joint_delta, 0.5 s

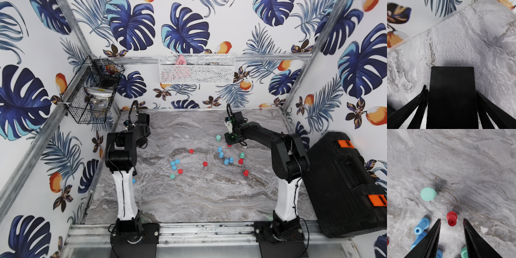R joints 18 116 82 -30 0 0, 455 -160 58, 41 13 -90, 30 -95 0, 41. L joints 1 130 89 -24 -29 -47, 505 396 21, 36 50 -79, 81 -58 1, 83. Camera -130 45 881, 63 0 -77, -1 -100 -2

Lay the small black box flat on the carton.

R499500500496500502499 L500500500500500500497
